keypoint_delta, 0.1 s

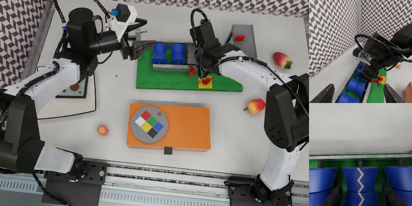R 175 728 460, 3 80 59, 100 -1 -3, 59. L -14 539 406, 93 11 35, 35 0 -94, 70. Camera 799, 1 94 33, 100 -1 0

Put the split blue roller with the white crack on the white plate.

R498524503494501498503501498 L500500500498500505502500496
